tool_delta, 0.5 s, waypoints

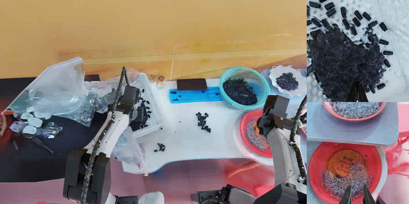R 489 695 217, 65 76 9, 16 -2 -99, 18. L -97 771 330, 4 93 36, 100 -3 -4, 5. Camera 844, -1 89 46, 100 1 0

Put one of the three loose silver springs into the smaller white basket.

R496510569496501507499 L492497523503501499496
